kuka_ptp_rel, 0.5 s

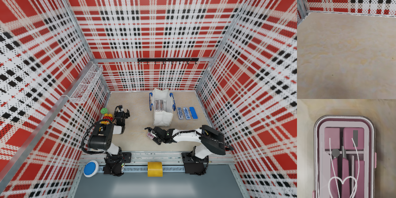R joints 66 91 43 -16 4 7, 150 2 34, 25 37 -90, 85 -53 2, 52. L joints -4 90 21 49 -15 -2, 388 321 108, 93 19 -32, 19 -98 -3, 91. Camera -122 58 895, 64 0 -77, 0 -100 -1

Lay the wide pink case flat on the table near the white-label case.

R: PTP_REL {A1 0.23, A2 0.64, A3 -0.90, A4 1.76, A5 0.22, A6 0.37}
R: GRIP(40.6)
